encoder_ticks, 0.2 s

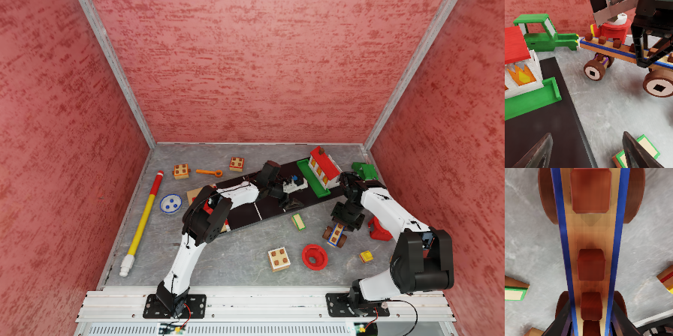R joints 4 87 61 -65 -1 38, 249 -287 82, -1 1 -100, -57 -82 0, 31. L joints -38 130 93 0 48 30, 366 -149 95, -5 -91 -41, -100 6 0, 66. Camera -119 58 886, 63 -1 -78, -1 -100 1
2088,3036,2743,1312,2040,2481,31,1612,3532,3103,2044,2593,2394,66

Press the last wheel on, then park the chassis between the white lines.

2083,3041,2732,1328,2040,2473,0,1612,3532,3103,2044,2593,2394,66
